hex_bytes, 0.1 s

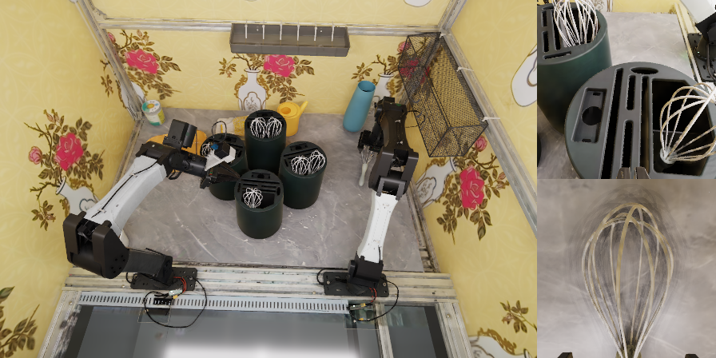R 404 879 676, 3 100 9, 94 0 -33, 61. L -92 684 437, 89 46 -3, -3 -1 -100, 1. Camera 941, 1 85 53, 100 -1 0

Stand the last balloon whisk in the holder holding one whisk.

83880186F8008008004C4800800800800800800FB9
